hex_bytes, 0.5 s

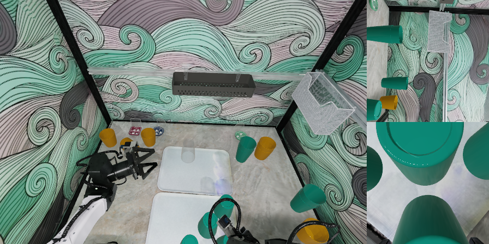R 171 744 112, -29 89 36, 79 1 62, 65. L -112 580 358, 91 0 42, -1 -100 2, 92. Camera 852, 1 72 69, 100 -1 0

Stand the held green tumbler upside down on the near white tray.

8088027FD800800800BD3800800800800800800002
